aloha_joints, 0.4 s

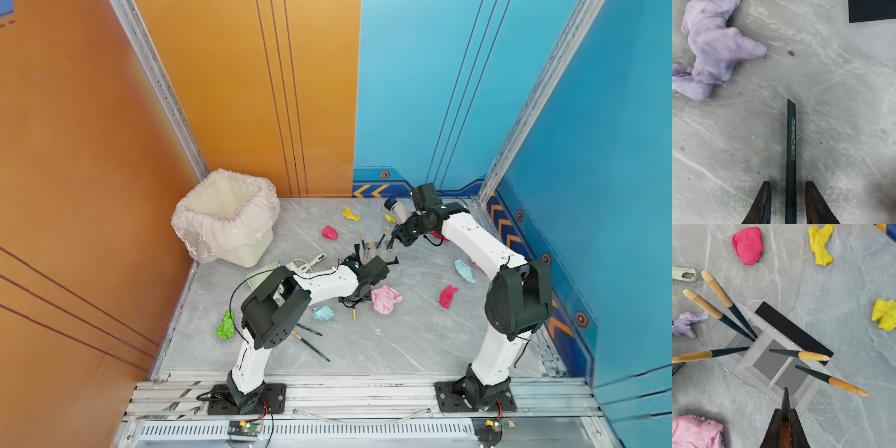R joints 16 106 91 -45 -15 -25, 432 -131 158, 40 38 -83, 71 -71 1, 6. L joints -52 115 78 -41 -16 -53, 293 11 14, 34 3 -94, 5 -100 -1, 24. Camera -121 64 867, 65 0 -76, -1 -100 -1
[-0.904, 2.015, 1.359, -0.712, -0.283, -0.916, 0.26, 0.282, 1.842, 1.597, -0.794, -0.258, -0.433, 0.07]

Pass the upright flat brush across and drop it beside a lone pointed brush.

[-0.905, 2.029, 1.356, -0.699, -0.275, -0.911, 0.23, 0.286, 1.817, 1.553, -0.726, -0.251, -0.432, 0.00]
